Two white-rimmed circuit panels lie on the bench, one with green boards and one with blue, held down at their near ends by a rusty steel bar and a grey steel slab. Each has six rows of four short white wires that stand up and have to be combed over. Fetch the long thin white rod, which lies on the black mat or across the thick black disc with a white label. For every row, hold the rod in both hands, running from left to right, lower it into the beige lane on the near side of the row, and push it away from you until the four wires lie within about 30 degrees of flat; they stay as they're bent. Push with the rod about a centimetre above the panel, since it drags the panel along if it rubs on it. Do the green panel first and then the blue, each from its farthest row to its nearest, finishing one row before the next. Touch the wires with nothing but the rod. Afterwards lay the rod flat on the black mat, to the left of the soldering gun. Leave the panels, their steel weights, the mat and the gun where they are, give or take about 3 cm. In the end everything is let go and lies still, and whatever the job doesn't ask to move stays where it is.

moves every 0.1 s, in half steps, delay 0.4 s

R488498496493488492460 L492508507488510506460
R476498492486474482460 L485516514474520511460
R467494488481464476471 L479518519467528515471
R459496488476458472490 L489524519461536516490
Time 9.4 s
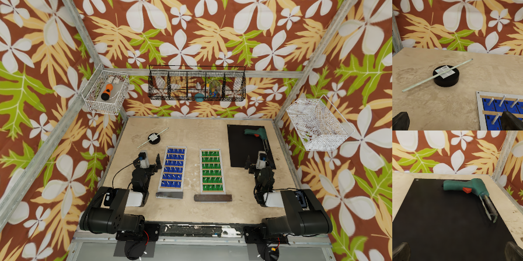C552 R590699364517518597598489484093 L437699366499516599600493502093

R454506488473454470495 L497542510454542516495
R452512487468452469500 L498550503449542515500
R455516484468452469500 L490538503455540514500
R454514481468452469500 L486526505459536515500
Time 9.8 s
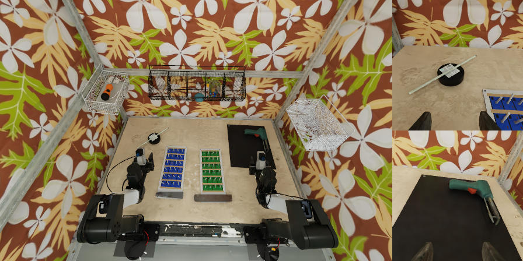C552 R587697362509521597598482495047 L432698368503524597600497498047

R454512478468452469500 L484524505461534513500
R452510477470450470500 L484526505461534513500
R455508474470450470500 L480526503459532512500
R457508471471452471500 L478524503462532512500
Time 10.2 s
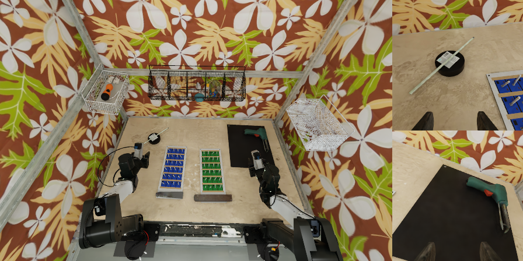C552 R581696361492533594593468518045 L428700371514543589598504483045

R458506469471452471500 L479522502462532512500
R458504469471452471500 L477522501462532512500
R460500470473452473500 L478520499460530510500
R457504471473452473500 L477520498461530509500
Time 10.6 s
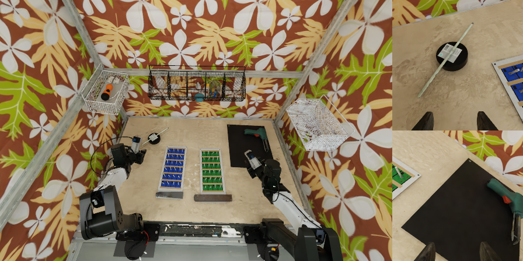C552 R574697358477549584579459546045 L422701375521559578594508468045

R458508469472452474500 L477522498461530509500
R458506469472452474500 L476524495460530508500
R460504473473454473500 L476526495458528509500
R459504475475454474500 L475526494458528509500
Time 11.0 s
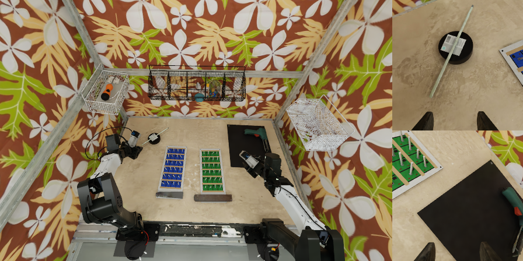C552 R570695356469560574563455563045 L416701379524571566590510457045

R462508474475454474500 L473530493457526511500
R466514475475456474500 L473534493457524511500
R471518481476458475500 L478540489459522512500
R476520485479464475500 L487540488463520510500
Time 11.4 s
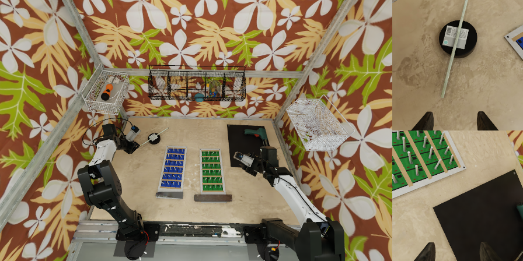C552 R563694355463573557538456581045 L411701384527582550581508442045

R485518487481470479500 L493538485467518508500
R490514490486478485500 L501532488475514504500
R495512494488484489500 L507528488482510501500
R496510499492488491500 L512526494486508499500
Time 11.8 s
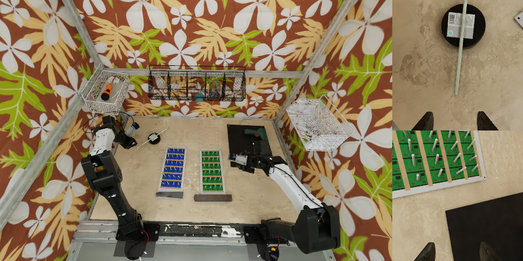C552 R558696354461582543517461590045 L406703388525590536575506434045

R493510502493490492500 L514524501488506499500
R493508502493492492500 L513524509492506501500
R492508501492492494500 L510520507493506500500
R494504501494494495500 L506518502493504500500
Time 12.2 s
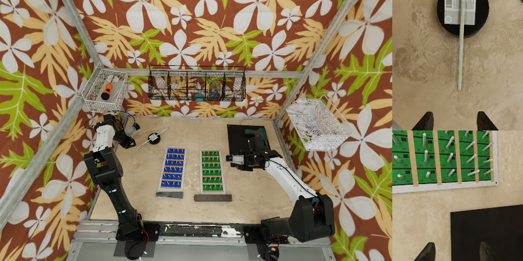C552 R556698354463587534504465594045 L404707387523594527572502430045

R497502498495496496500 L502516497492502497500
R499500494495498496500 L503514492492502497500
R499500494 L506512492492502497500
R499500494 L506514492492502497500
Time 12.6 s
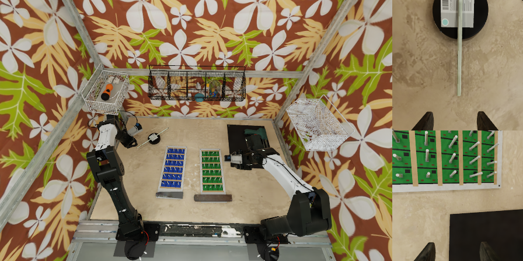C552 R555700355464588532500466594045 L405708390523594526570502428045

R499498494 L506514492492502497500
R499500494 L505512494494502498500
R501502496 L505508494
R501504496 L504502495
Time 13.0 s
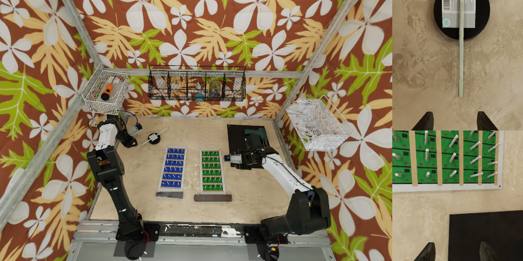C552 R555700355465588531500466594045 L405709390523594526570503428045

hold
hold
hold
hold
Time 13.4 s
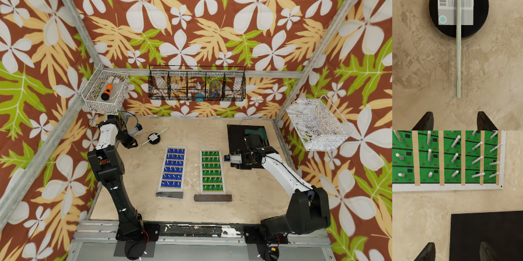C552 R555700354465589530499468595045 L405710389524594523569500428045

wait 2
L503514510503498500500
L507530520506496502500
L513544519
L515554513500496500500
L512550511
L506546509
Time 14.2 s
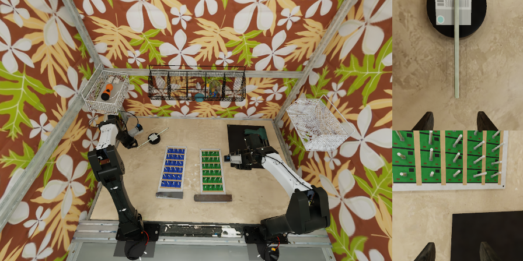C552 R555700354465589529499469595045 L406711390524594524569501428045

L506542502496496499500
L506538499
L504530498496498499490
L501524496497496498490
